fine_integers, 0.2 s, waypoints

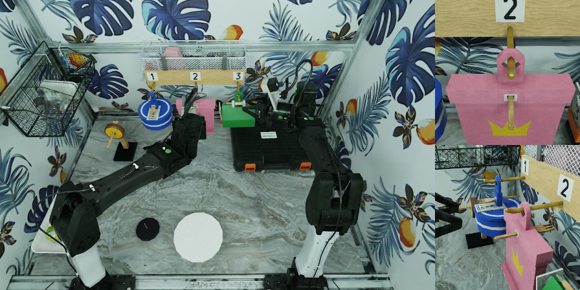R 485 -162 343, 34 94 -8, 94 -34 2, 35. L 465 28 313, 97 1 -23, 1 -100 0, 47. Camera -127 -58 898, 63 0 -78, -1 -100 0
48531,-16249,34295,-15251,-10864,-14233,3519,46487,2781,31264,-24610,-124,-19434,4712

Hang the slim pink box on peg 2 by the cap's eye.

48518,-16224,34316,-15215,-10886,-14200,3626,46657,2642,30876,-24659,-168,-19277,4770
